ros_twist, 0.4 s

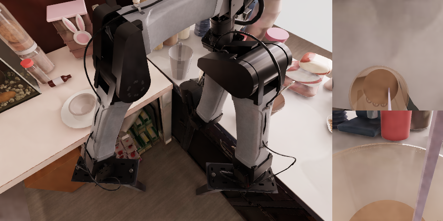R 358 -138 54, 88 -43 -20, -44 -90 0, 78. L 356 -155 203, 34 -29 -90, -65 -76 0, 2. Camera -83 3 553, 52 4 -86, 5 -100 -2

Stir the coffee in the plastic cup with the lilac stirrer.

right_twist: {linear: {x: 0.000, y: 0.000, z: 0.000}, angular: {x: 0.00, y: 0.00, z: 0.00}}
right_gripper: {position: 0.077}
left_twist: {linear: {x: 0.075, y: 0.043, z: 0.014}, angular: {x: -0.10, y: -0.09, z: 0.17}}
left_gripper: {position: 0.000}
